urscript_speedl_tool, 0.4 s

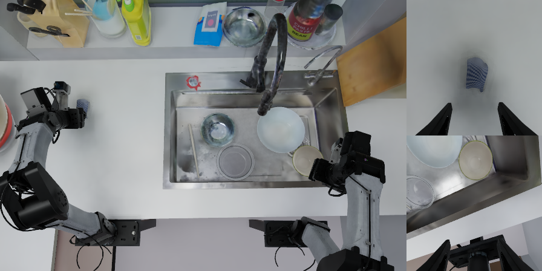R 371 920 96, 0 100 -1, 91 0 -41, 65. L -443 967 321, 2 90 44, 100 -1 -2, 65. Camera 1239, 0 97 25, 100 0 0

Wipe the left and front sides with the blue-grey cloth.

speedl(in_tool([0.000, 0.000, 0.000, 0.00, 0.00, 0.00]), a=5) # right
rq_move(77) # right
speedl(in_tool([0.002, 0.003, 0.001, -0.01, 0.00, 0.00]), a=5) # left
rq_move(76) # left
